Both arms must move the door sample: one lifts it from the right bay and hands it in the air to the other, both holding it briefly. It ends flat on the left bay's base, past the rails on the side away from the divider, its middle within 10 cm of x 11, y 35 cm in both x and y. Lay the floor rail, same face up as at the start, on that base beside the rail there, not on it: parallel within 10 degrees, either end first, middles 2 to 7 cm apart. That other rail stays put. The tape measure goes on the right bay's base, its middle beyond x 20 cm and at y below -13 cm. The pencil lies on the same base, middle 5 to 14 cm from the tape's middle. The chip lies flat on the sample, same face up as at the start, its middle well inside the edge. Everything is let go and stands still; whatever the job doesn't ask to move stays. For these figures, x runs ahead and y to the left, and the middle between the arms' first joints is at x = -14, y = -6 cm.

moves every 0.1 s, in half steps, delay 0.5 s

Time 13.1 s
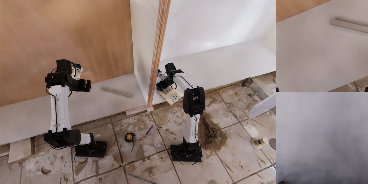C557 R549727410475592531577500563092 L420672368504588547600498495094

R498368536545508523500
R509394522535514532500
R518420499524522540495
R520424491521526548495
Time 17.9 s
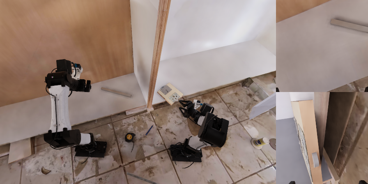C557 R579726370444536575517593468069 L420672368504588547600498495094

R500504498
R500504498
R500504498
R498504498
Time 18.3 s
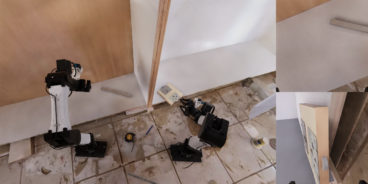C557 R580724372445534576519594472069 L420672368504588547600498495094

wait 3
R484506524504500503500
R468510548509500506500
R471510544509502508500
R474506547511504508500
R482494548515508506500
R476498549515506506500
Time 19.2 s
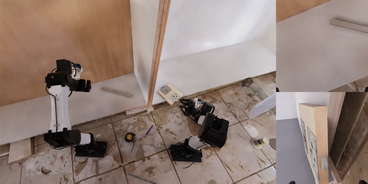C557 R580724372445534576519594472069 L420672368504588547600498495094

R483496540511506506500
R497488530512508504487
R504482523510506500487
R504488515506506501493
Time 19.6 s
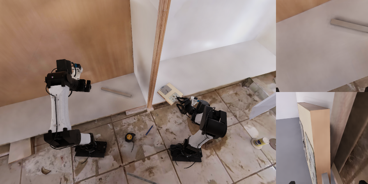C557 R575727378442530576516595474069 L420672368504588547600498495094

R500496510
R499500506
R499500506
R499494504500502500474
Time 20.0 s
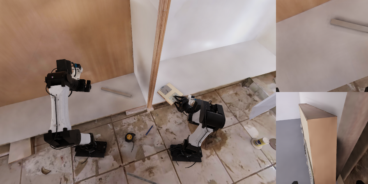C557 R572727382442526577514597478060 L420672368504588547600498495094

R500488502500500500474
R498476502500500500465
R497462504500500500478
R497456506502500500487
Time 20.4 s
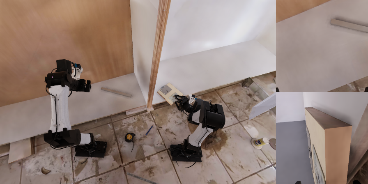C557 R572726383443525579513597479057 L420672368504588547600498495094

R497472504496500501491
R499502496489502502486
R501504496491500503486
R501506496493500503487
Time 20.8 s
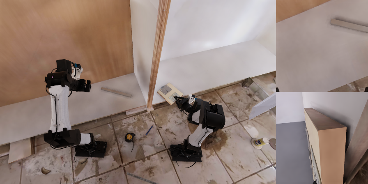C557 R572725383443524579513597480020 L420672368504588547600498495094

R501506496494500501490
R501506496494500501490
R501506496493500503490
R501506496493500503490
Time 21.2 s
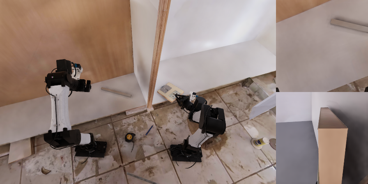C557 R572719384443523579514597482015 L420672368504588547600498495094

R501506496493500503490
R501506496494500501490
R499506496
R499508496
R499508496
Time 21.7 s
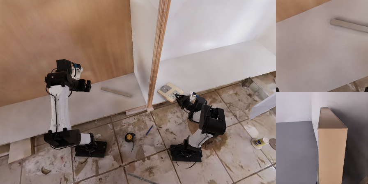C557 R572719384443523579514597482015 L420672368504588547600498495094

R499508496
R499508496
R499508496
R499508496
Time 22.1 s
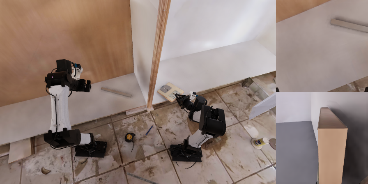C557 R572719384443524579514597481015 L420672368504588547600498495094

R499508496
R499508496
R501482492 L529502507509512506500
R504458488 L559502511519524509500
R504458490 L555502511517522509500
R508444489498502498490 L555494513525522510494
R511426492503502492490 L557492521530522513494
R511430496506502491490 L548498518523518510500
R513418492508502485490 L556494519527520510500
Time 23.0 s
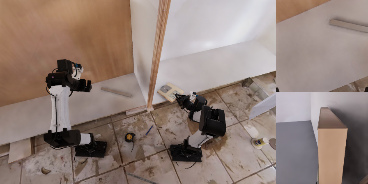C557 R572718384443525578514597480015 L422673368505588547600499491094

R516404490511502480490 L557492523531520511500
R515408494515502480490 L550496518527518508500
R512400486518500477490 L556492517529518507493
R511396482519500473490 L557488521535520510493
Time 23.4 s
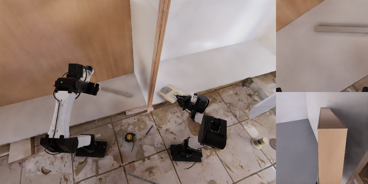C557 R572715379444532576512594469015 L434674368509584553596506474089

R510398489522498475490 L554490517529518509500
R506390485526496474490 L558490515531518507500
R502394478525494474490 L562488516535520508500
R501402484524494476490 L555490511531518507500
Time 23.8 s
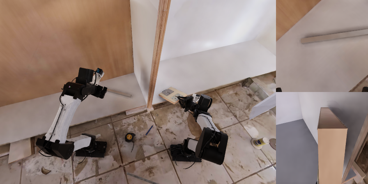C557 R573710374447541574513590459015 L443676369514579560592513462087

R493398481526490478490 L562488508533520507494
R487400478526488478490 L565484508538520506494
R488406484528488480490 L558488505534516505500
R479404480529486482490 L562488502534518503500
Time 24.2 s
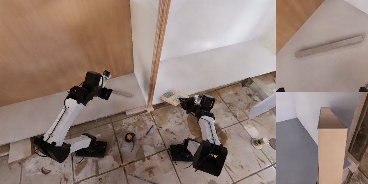C557 R573705367451550571518586452015 L453677370519572566586521453082

R471406479529482484490 L565484500538518504500
R470408485529482486490 L559484499534516501500
R466406484530480489490 L566484494536518502494
R462408484530480489490 L568482493538516500494
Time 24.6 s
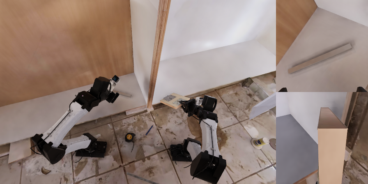C557 R571700359453557568523582447015 L465679368526565571577530444077

R463412488532482491490 L562484490536516500500
R462410486532482493490 L566484482536516500500
R461412488531482497490 L566482480537516498500
R463410490531484497490 L564482478535514497500
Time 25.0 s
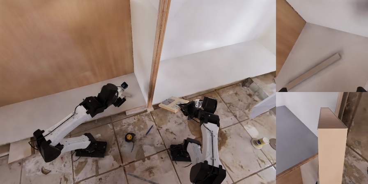C557 R567696351452561563527579444015 L476681366534558574568540438075

R475418506533488499490 L565488472535516497493
R487424520535494499490 L566490470535514497493
R495428532536496500490 L566494468535514497500
R494426536539496498490 L565492462535514497500
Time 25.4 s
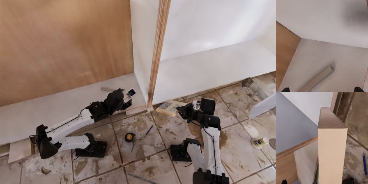C557 R561693343449564557533576445015 L487683362542548577559550437071

R494424536541494498490 L561490459535512496500
R494424538541494498490 L562488453535514494500
R494428536540494500490 L559490451535512494495
R495444534535494499490 L557492446533512493495
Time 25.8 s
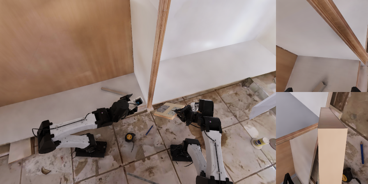C557 R558691339446566553536575444015 L498685355551538577549560437065

R495460530528494500490 L556490444534512491500
R496470526522496502490 L536484463526506490500
R497476522518496501490 L537484470524504490500
R499482516514498500490 L537484472524502488500
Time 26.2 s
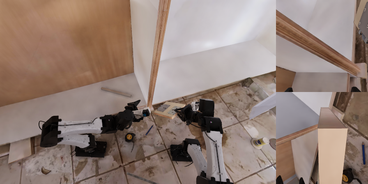C557 R558688339447564556536576446015 L509688346560528575540570441064

R500488512510498500490 L542492466524504490500
R501494506 L536496467519506493500
R502498502 L530488489516502490500
L526482502512500490500
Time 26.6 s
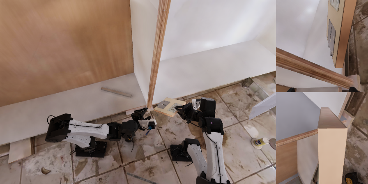C557 R558684341446559560536581454015 L517690337567519572534578448060

R502504500 L525486508510498489500
R502504500 L523482508508500491500
R502504500 L523476508506500489500
R502504500 L523474508504500488500
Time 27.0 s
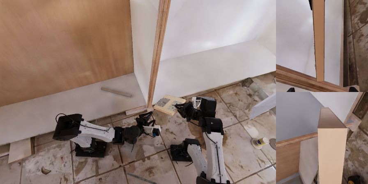C557 R557682343445555562537583459015 L524692331570512570532583454060

L523478510504500488500
L523484510504500490500
L519484509503500492500
R500504498 L513482508503500492500
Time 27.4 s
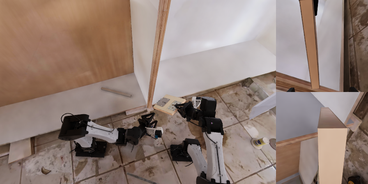C557 R557682343445555562537583459015 L528693331571509570531585458060

L509480508501500492500
L507482505501500492500
L507484505501500492500
L507484505501500492500
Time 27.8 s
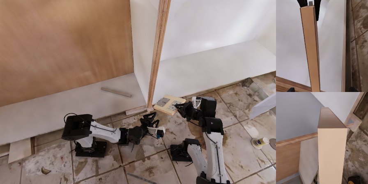C557 R557682343445555562537583459015 L530693332571507570532585459060

L505486505501500494500
R500504500 L504492503
R500504500 L502496500
R502504500
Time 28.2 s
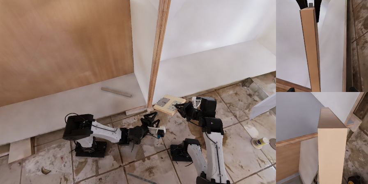C557 R557682343445555562537583459015 L531692332571506570533585460060

R502504500
R502504500
R500504500
hold
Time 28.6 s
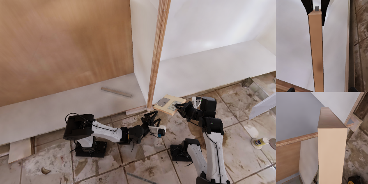C557 R557682343445555563537584459015 L532690333571503570536585460060

L519500521
L534500538
L539500545
L535502536
L531502523
L527504519500506502500
L522506516499504504500
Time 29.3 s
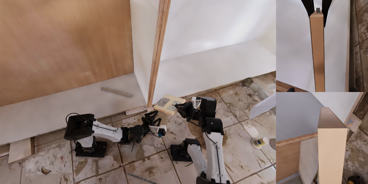C557 R557682343445555562537583459015 L533690334571503571536584460060

L518508513499504504500
L517508511
L515510508
L513512508499502506500
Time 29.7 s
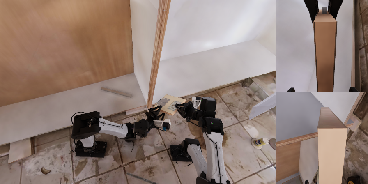C557 R557682343445555562537583459015 L539689341570502571537584461060

L511510508
L509510508
L505512505499500506460
L504514501499500506460
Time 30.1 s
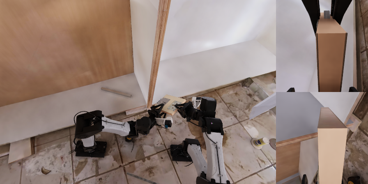C557 R557682343445555563537583459015 L542689344571502570538584460060

L502514500499500506460
L500508500499500504478
L498504500499500504485
L498504502499498504485
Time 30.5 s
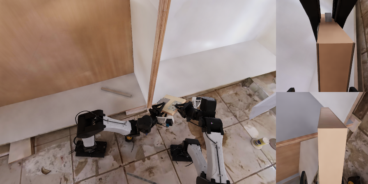C557 R557682343445555562537583459015 L543688345571502570537584460051

L498504502499498504485
L498504502
L498504500
L498504500
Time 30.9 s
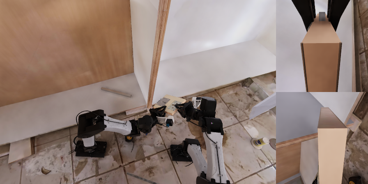C557 R557682343445555563536583458015 L544690345572503569537584459015

L498504500
hold
hold
hold
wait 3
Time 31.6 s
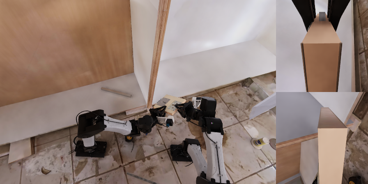C557 R557682343445555563536583458015 L544690345572503569536583458015

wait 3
R500500498500500498540
R502500498500500498540
R502500500498502500531
R500502500495504503500 L502474500501502484490
R500500500495504503500 L504472499501502482490
